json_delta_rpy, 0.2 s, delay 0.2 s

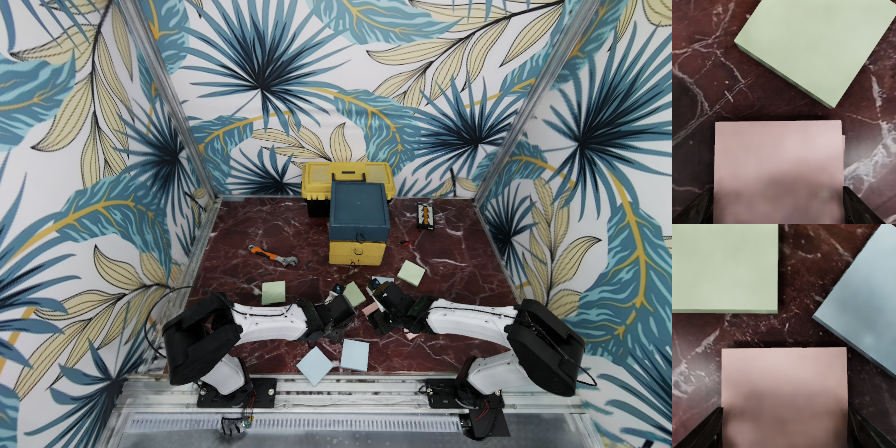R 211 -98 19, 38 23 -90, 54 -84 1, 74. L 189 62 21, 41 -17 -89, -41 -91 -1, 76. Camera -131 63 877, 64 -2 -77, 0 -100 2

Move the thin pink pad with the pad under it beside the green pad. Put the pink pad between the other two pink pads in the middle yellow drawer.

{"right": {"position": {"x": 14.8, "y": -15.4, "z": 29.1}, "rotation": {"roll": 2.0, "pitch": -1.2, "yaw": 10.7}, "grip": 0.60}, "left": {"position": {"x": 3.1, "y": 30.8, "z": 5.5}, "rotation": {"roll": -0.9, "pitch": -0.5, "yaw": 2.2}, "grip": 0.70}}
